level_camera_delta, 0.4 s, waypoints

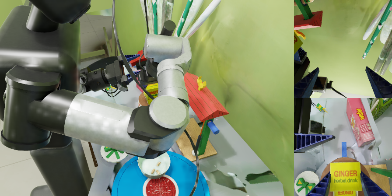R 19 580 725, -17 83 53, 95 0 30, 54. L -30 543 822, 94 -31 11, -17 -17 97, 90. Camera 851, 0 67 75, 100 0 0

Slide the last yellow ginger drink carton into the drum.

R499522499500500500459 L500500500500500500499
